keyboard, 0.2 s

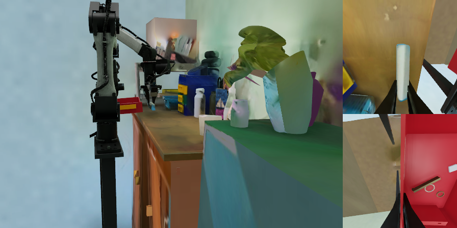R -245 173 1172, 5 99 13, 99 -7 15, 5. L -98 187 1349, 3 100 -7, -97 2 -24, 19. Camera 249, 0 17 98, 100 -1 0

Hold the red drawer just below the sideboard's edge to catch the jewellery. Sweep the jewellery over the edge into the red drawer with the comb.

R> d20 r2 s12 e1 j1 x5 L> d1 w9 x4
